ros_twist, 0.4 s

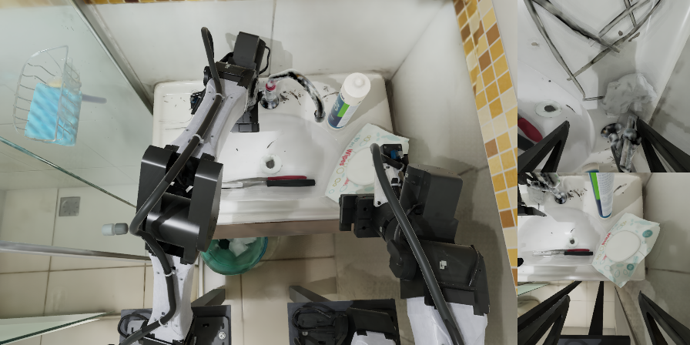R 238 -196 163, 48 1 -88, 0 -100 -1, 90. L 497 19 24, 29 -7 -95, 96 0 29, 88. Camera 136 12 769, 26 -2 -97, -4 -100 1

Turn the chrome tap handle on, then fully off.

right_twist: {linear: {x: 0.000, y: 0.000, z: 0.000}, angular: {x: 0.00, y: 0.00, z: 0.00}}
right_gripper: {position: 0.090}
left_twist: {linear: {x: -0.003, y: -0.002, z: 0.064}, angular: {x: -0.02, y: -0.06, z: -0.01}}
left_gripper: {position: 0.088}
